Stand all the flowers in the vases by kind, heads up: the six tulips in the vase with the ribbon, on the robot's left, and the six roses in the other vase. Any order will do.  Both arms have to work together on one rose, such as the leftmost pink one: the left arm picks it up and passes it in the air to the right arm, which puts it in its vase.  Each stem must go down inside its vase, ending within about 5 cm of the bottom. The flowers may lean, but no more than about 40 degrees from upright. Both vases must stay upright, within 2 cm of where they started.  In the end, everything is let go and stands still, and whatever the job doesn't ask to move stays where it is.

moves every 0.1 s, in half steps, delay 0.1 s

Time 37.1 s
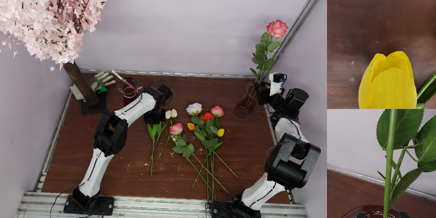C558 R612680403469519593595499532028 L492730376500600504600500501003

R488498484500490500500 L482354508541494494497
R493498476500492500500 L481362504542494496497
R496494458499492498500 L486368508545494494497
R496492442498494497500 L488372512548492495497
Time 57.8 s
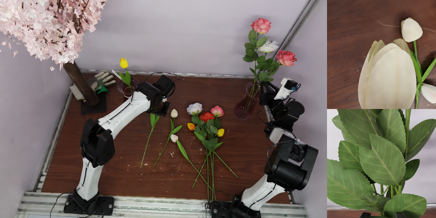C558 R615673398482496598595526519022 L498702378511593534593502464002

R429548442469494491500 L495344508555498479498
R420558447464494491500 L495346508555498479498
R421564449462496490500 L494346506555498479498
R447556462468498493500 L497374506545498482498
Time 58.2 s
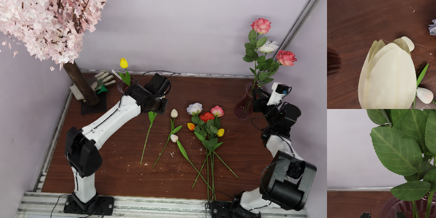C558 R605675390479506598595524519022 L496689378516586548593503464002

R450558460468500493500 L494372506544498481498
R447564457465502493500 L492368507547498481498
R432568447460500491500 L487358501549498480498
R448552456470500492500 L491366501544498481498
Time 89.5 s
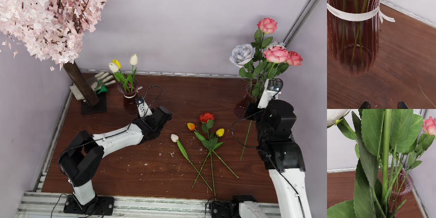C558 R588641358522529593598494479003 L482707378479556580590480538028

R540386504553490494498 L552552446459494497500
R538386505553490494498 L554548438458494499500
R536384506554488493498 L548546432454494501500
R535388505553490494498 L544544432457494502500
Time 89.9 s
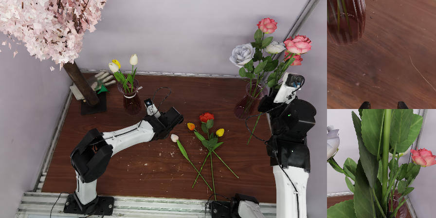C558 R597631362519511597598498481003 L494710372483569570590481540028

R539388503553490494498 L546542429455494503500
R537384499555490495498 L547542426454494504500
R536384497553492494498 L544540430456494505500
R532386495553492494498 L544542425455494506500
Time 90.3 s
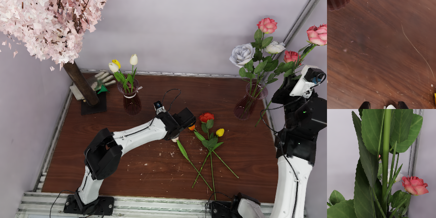C558 R606622367516494598599501484003 L506711365487581558589483543028

R527384491551492495498 L543542423453494507500
R526382485550494494498 L541540427455494506500
R514386476545498494498 L531538431458494508500
R502394468540498493498 L518538436462494511500
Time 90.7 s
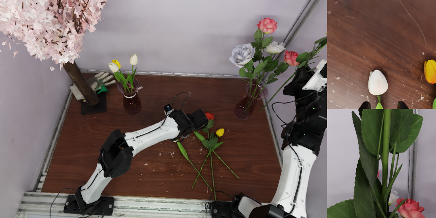C558 R614616371513480597599504488003 L518712357491590543588487545028

R495404464534500494498 L511536444467494510500
R497414464529502494498 L504534451472496512500
R498426469525504495498 L498532457475496513500
R501434469520504495498 L496530463479496512500
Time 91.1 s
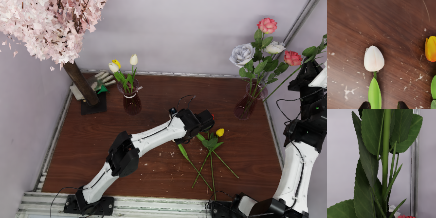C558 R614610371510471595600504491003 L523713352493594532588491546028

R499442470519506496498 L497530467482496513500
R498442469519506496498 L496532470482496513500
R495444468517506497498 L497532472482496513500
R496448470517506497498 L494532471482496513500
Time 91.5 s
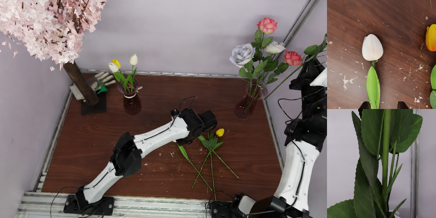C558 R615609371509469595600503492003 L526714349494596527588492547028

R496450470515506498498 L489530474485496514500
R497454472515506498498 L486530476488498514500
R499462475511506498498 L483528480490498515500
R499472479508506498498 L483528482492498514500
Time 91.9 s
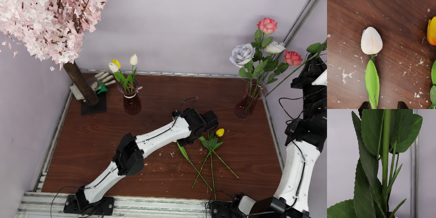C558 R614605370509465593600503491003 L527714348494597524588493547028

R499484487 L485528486492498514500
R502498496 L485528486492496514500
R504506502 L487526487493498511500
R503510505 L489516490495498508500
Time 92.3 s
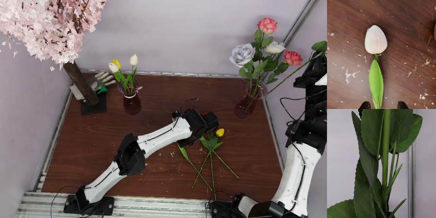C558 R614601367511461592599502489003 L526716347491597522588498548028

R503510505 L492504495
R503510505 L494502497
R503510505 L496502498
R501510506
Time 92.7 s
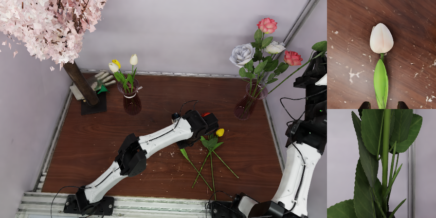C558 R614601367511461591599502489003 L525717346488597521588500548028

R501510506
R501508506
R501508506 L501496502
R501508506 L501496502
R500508504 L501496502
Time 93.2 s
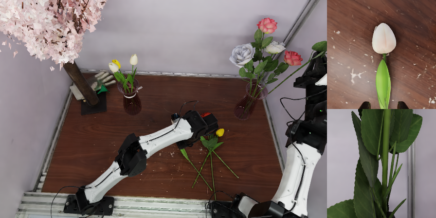C558 R614601367511461592599502489003 L525718346488597520587501548028

R500508504 L501496502
R502506503 L501496502
R502506503 L501496502
R502504503 L501496502
R499504503 L504494502
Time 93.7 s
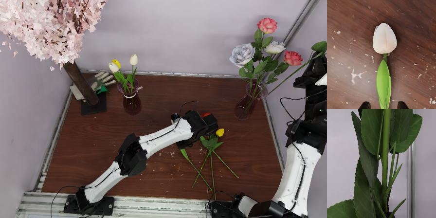C558 R614602367511462592599502489003 L524718346487597520587502548028

L504494502
L504494502
L504494502
L504494502
L503494501
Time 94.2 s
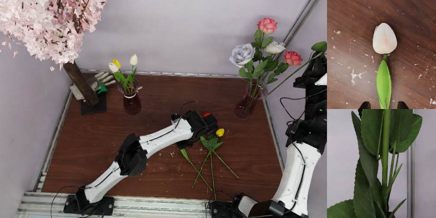C558 R615602368511462592599502489003 L525719346487597520587501548028

L503494501
L503494501
L501494502
L501494502
L501494502
R499502510502498503498 L499506503496500498500
R499504522506496506498 L499516505492500495500
R498518536508494509498 L496546509482500490500
R497532546512492512498 L486572515474500488500
R498522532511494510498 L487562517479500489500
R497528518511496507498 L496566516481500488500
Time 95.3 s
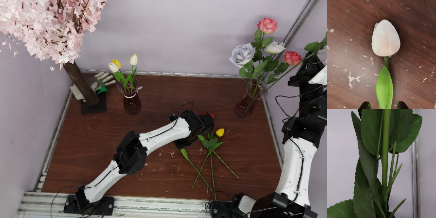C558 R615608374510464593600506492003 L523725347491599512587502549028

R493532509513498502498 L506568510485502486500
R490520503512498500498 L504558502487504489500
R492530510507496500498 L501556502490502494500
R492536514506496499498 L500550504495502496500
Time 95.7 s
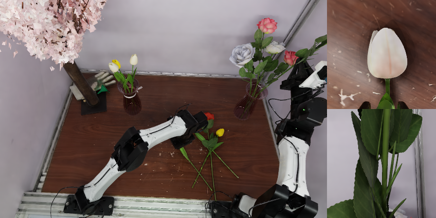C558 R614617377509464593599508494003 L523733348496600505587501549028

R492540514503496498498 L498548504
R492550530496492498498 L491546501
R489546541492488495498 L492536502
R486538539493486492498 L492532502
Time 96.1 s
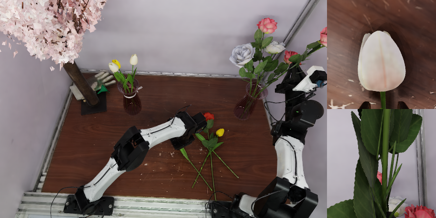C558 R615627381508467594599509495003 L524736348499600505588498548028

R483542550488482491498 L488532500495500503500
R480538556483478491498 L486530499494498506500
R478530562483478491498 L486530499494498506500
R478532564479476492498 L486528499494498506500
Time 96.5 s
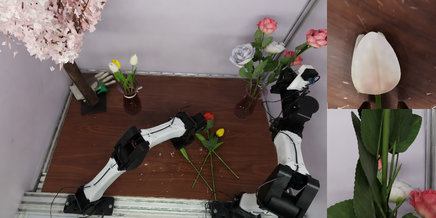C558 R615636389501476597600508501003 L525737349500600506588497548028

R477548567474474492498 L485528498494498506500
R481552562474476495498 L485528498494500506500
R481558558472474496498 L488526495494500506471
R482560555470474497498 L494522497496500505471
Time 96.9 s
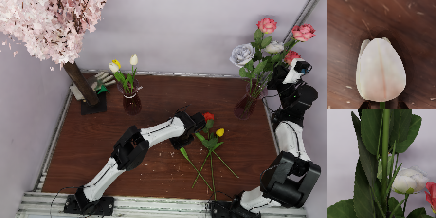C558 R614644399491488599599506510003 L523738349499600504587498549019

R482554548472476496498 L498516497498500504489
R484562544473478497498 L498514497
R484568540473478497498 L498514497
R486558531478482499498 L497500499
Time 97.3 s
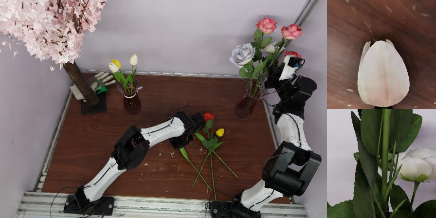C558 R613653406481501598598507519003 L523738349499600504587499549003

R485544523486486499498 L495488503
R486516511495490499527 L489458509
R487500505499492498527 L485430514503502501498
R490498506499492498519 L483422515
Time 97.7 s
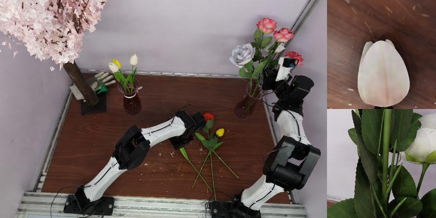C558 R612661409477509597597509522019 L523738349497600503588501548002

R492494498500494500500 L478404513510502501498
R495490491500494500500 L469388511517504501498
R498486485 L465372511523506500498
R497488467 L459354513533508497498
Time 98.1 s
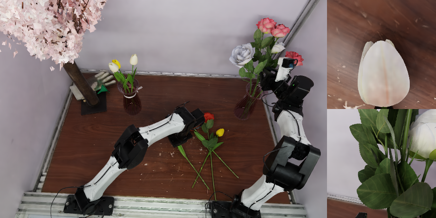C558 R612661409476510596597509523028 L520734350494600502588504548002

R495488452499496498500 L449348512538508498498
R493484437496498498500 L443354510542510501498
R490470452 L463388512535508500498
R477482453496496493500 L463394512535508500498
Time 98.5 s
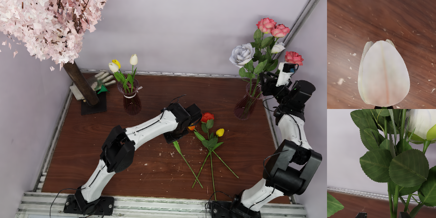C558 R612664403476514596597511523028 L513717351494599515590499544002

R467506452490498494500 L460394512538508501498
R460532445481498495500 L451380508542510501498
R471520459485500495500 L468386509539508495498
R465520465484502493500 L468380512541510494498
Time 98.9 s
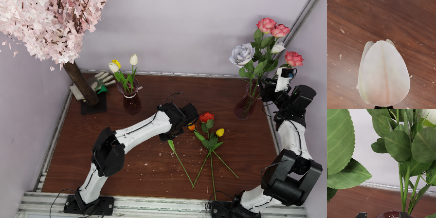C558 R609666396476520595597511523028 L506709351490596526592498540002

R456532465479502492500 L463382512542510496498
R446548455473504493500 L451378508544510500498
R461532465480504493500 L464392510537508496498
R465534465480506493500 L462386511540508497498
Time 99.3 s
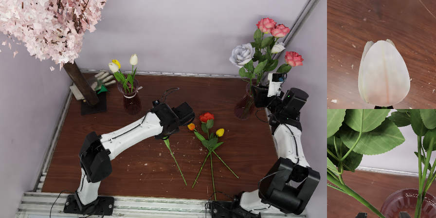C558 R602672391477531592597510521028 L501698352491592539593494535002

R464540463477506493500 L457386509543508498498
R453552456472506491500 L447378506546510499498
R463534466480504493500 L459390506539506495498
R468534466480506493500 L460384507541506494498
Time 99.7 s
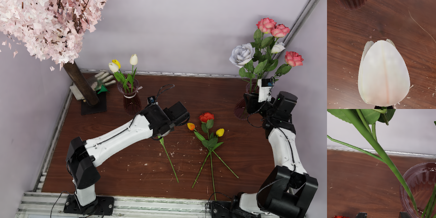C558 R595680386479544588598510518028 L495688352491586551595492530002

R466538462477508493500 L456386508543508498498
R455550455472508491500 L447380506545510501498
R465532465480506493500 L458392504538506498498
R471534463478508494500 L458386508542506496498
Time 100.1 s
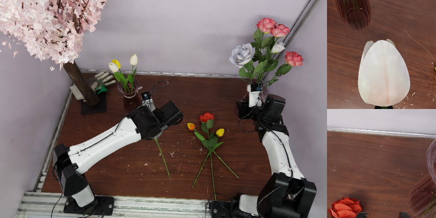C558 R589687381482555582598508516028 L490678353492578562597491524002

R469542460475510494500 L458386511543506498498
R456550454473510493500 L452378512546508499498
R452554450471510494500 L455364522549508497498
R456554449468512493500 L457362530551508495498
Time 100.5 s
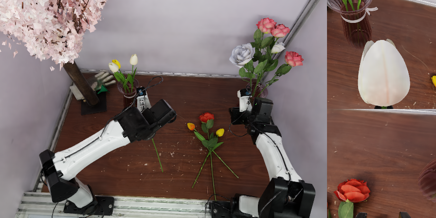C558 R582695375486566574599506514028 L486668354494569572598491517002

R460552452468514493500 L460366538551508495498
R460554449468514493500 L464368545550506498498
R460560449468516493500 L468366544550508498498
R462564448466516494500 L471362545551508495498
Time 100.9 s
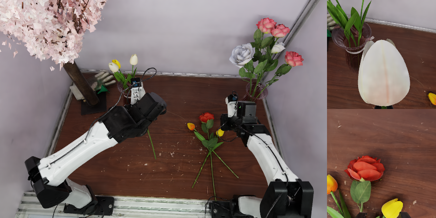C558 R573704368489577563599504512028 L482656360498557582599491509002

R464562451468516493500 L470356543553508494498
R468564454468516493500 L469350542553508492498
R471560455470514492500 L471352538553508492498
R480548463475514494500 L472352535553510492498
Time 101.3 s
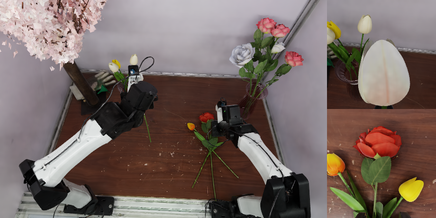C558 R565712362494586551600502509028 L480644369500542591600494503002

R490536471481512495500 L475348533553512492498
R494526478484512496500 L475348529550514491498
R498518485489510497500 L479368512542512489498
R498510489492508498500 L484372505541512487498
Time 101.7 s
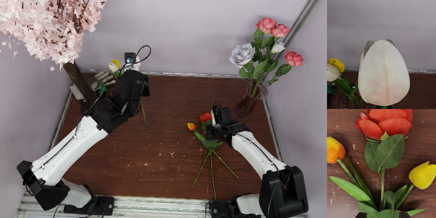C558 R562718358498590543600500505028 L478634377503528596600497498002

R501502495497506499500 L487372501540510485498
L482372501540510485498
L481378500537508485498
L485388498536508486498
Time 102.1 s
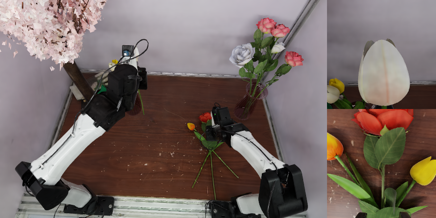C558 R562719357498591541600500503028 L477627381506519598600499494002

L487398494531506486498
L486404492529506485498
L485406490529506485498
L484406489529504485498
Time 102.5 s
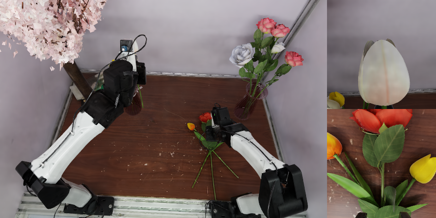C558 R562719356499591541600500502028 L477623383509514599600500491002

L484406489529504485498
R499498503 L485408486527504486498
R498496504 L484414481524504486498
R499496503 L485418479524504486498
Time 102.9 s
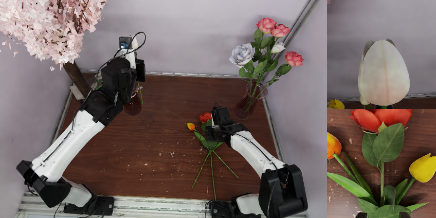C558 R562719356499591541600500502028 L476621385510511599600500490002

R499496503 L484420477523502484498
R499498503 L484422477523502484498
R499498503 L482424478521502485498
R499496503 L482430478520500486498
